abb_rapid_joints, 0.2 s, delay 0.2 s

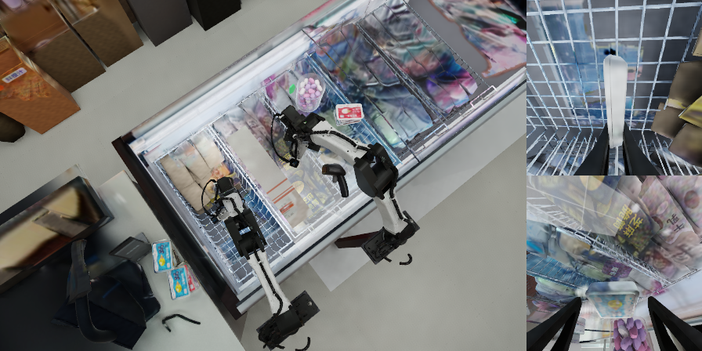R joints 7 133 105 -56 13 -116, 470 -207 431, 12 -21 -97, 84 54 -1, 87. L joints -11 176 119 -36 0 -100, 449 144 146, -5 0 -100, 100 0 -5, 15. Camera 229 166 1620, 18 -14 -97, -60 -80 0
T_ROB_R: MoveAbsJ [7.3,133.5,105.1,-56.1,13.2,-116.2], vmax, fine, tool0;
T_ROB_R: g_MoveTo 86.9;
T_ROB_L: MoveAbsJ [-10.6,175.7,119.2,-36.2,0.2,-100.3], vmax, fine, tool0;
T_ROB_L: g_MoveTo 14.9;

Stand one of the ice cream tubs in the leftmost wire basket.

T_ROB_R: MoveAbsJ [7.3,133.8,104.9,-55.5,13.0,-116.6], vmax, fine, tool0;
T_ROB_R: g_MoveTo 86.0;
T_ROB_L: MoveAbsJ [-10.7,175.8,119.5,-34.1,0.4,-100.3], vmax, fine, tool0;
T_ROB_L: g_MoveTo 12.4;
